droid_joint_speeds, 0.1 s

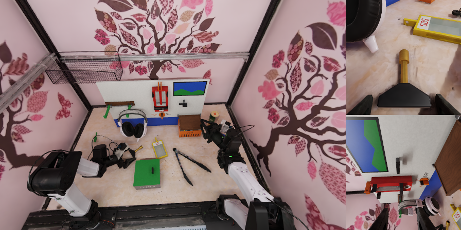R joints -4 63 30 29 -32 88, 361 -242 245, 88 46 -8, -7 -3 -100, 37. L joints -1 102 22 39 45 30, 321 181 15, 52 -71 -47, -80 -59 1, 79. Camera -73 -51 817, 66 -4 -75, -5 -100 1

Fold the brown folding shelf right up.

[0.00, 0.00, 0.00, 0.00, 0.00, 0.00, 0.61, 0.09, -0.33, 0.02, -0.85, 0.08, 0.09, 0.14]
